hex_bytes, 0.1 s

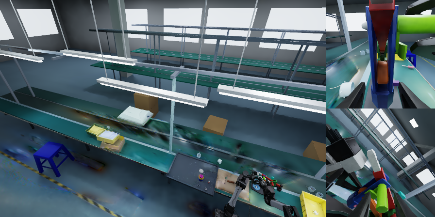R 1082 1515 961, 39 0 92, 63 -73 -26, 39. L 1093 1599 1000, 93 -8 -37, -37 1 -93, 55. Camera 1754, 0 54 84, 100 0 0

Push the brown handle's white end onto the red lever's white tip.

8088127D87E67F6806901800800800800800800647
